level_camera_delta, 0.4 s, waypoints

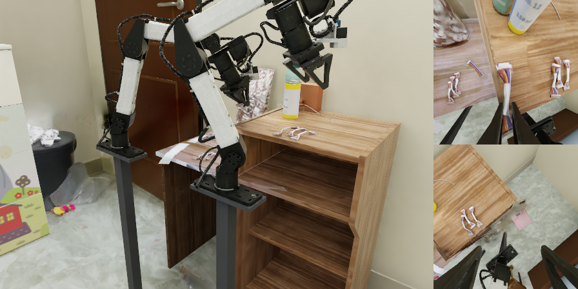R 243 129 809, 48 88 9, 19 0 -98, 94. L 101 259 1125, 49 87 9, 59 -25 -77, 14. Camera 523, 0 35 94, 100 0 0

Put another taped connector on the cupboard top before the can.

R500500500 L594506440486496496495
